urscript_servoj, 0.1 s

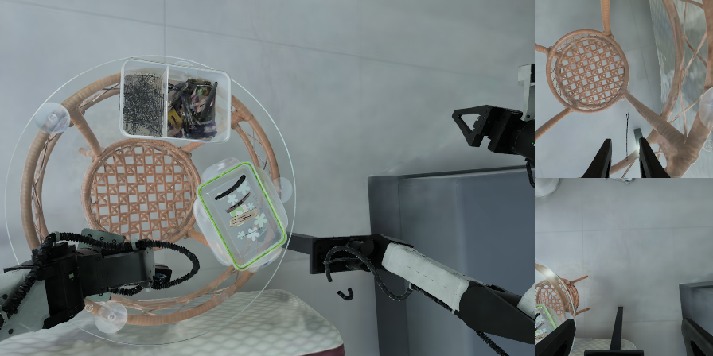R joints -13 77 99 -84 -6 -11, 274 -445 413, 47 0 -88, 0 -100 0, 94. L joints -81 80 36 -25 8 20, 22 126 129, -7 -36 -93, -98 21 0, 25. Camera 142 202 898, 3 -44 -90, 1 -90 44
servoj([-0.2272, 1.3451, 1.7254, -1.4742, -0.1074, -0.1992]) # right
rq_move(1) # right
servoj([-1.4125, 1.4006, 0.6199, -0.4429, 0.1322, 0.3510]) # left
rq_move(188) # left

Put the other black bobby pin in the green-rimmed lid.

rq_move(0) # right
servoj([-1.4160, 1.4354, 0.6000, -0.3969, 0.1368, 0.3646]) # left
rq_move(185) # left
